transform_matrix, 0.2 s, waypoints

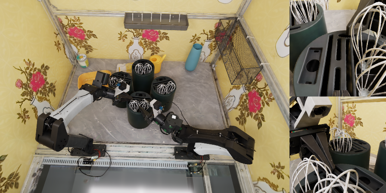R 190 -19 239, 67 74 7, 75 -67 -3, 52. L 234 60 224, -2 -92 -40, -100 3 -3, 1. Camera -199 -27 941, 53 1 -85, 3 -100 1
right matrix: -0.028 0.746 0.665 0.190 -0.071 -0.665 0.743 -0.019 0.997 -0.026 0.072 0.239; gripper: 0.052
left matrix: -0.036 -0.999 -0.016 0.234 -0.401 0.029 -0.916 0.060 0.915 -0.027 -0.402 0.224; gripper: 0.001

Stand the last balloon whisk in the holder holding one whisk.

right matrix: -0.031 0.748 0.663 0.187 -0.061 -0.664 0.745 -0.018 0.998 -0.018 0.066 0.234
left matrix: 0.011 -1.000 -0.009 0.235 -0.456 0.003 -0.890 0.064 0.890 0.014 -0.456 0.205; gripper: 0.002
